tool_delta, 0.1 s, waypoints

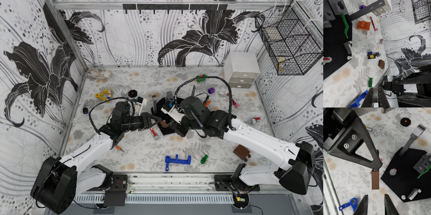R 39 690 335, -60 73 33, 52 4 85, 25. L -21 716 364, 90 34 29, 40 -89 -20, 5. Camera 903, -1 86 52, 100 1 0

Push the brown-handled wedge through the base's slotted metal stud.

R493499503502496499501 L501500500499500500495
